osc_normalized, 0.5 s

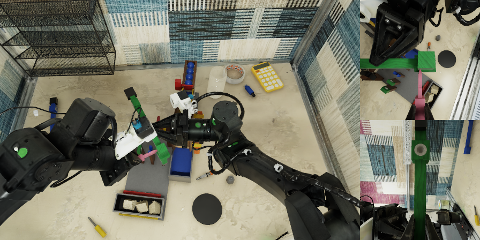R 311 12 265, 7 100 1, 1 1 -100, 14. L 224 53 285, 22 -50 -84, -91 -42 1, 11. Camera 19 -46 827, 49 -2 -87, -5 -100 -1

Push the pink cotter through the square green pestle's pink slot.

[0.001, 0.001, 0.006, 0.000, 0.000, 0.000, 1.00, -0.017, 0.043, 0.035, 0.001, -0.001, 0.006, 1.00]
